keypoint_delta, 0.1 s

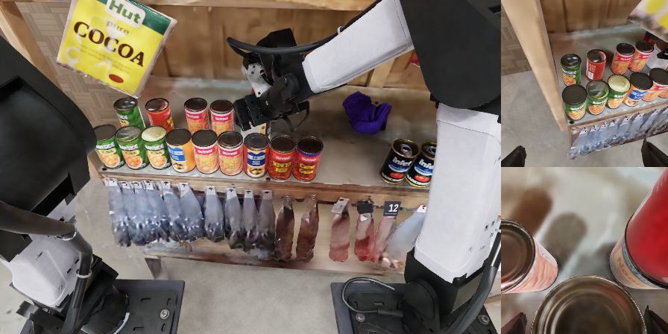R 10 423 553, -34 73 59, 87 1 49, 87. L -337 272 338, 28 48 83, 95 -1 -31, 86. Camera 494, 0 74 67, 100 0 0

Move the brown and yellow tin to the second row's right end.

R501465500495493508504491510 L500500500504500499496500501
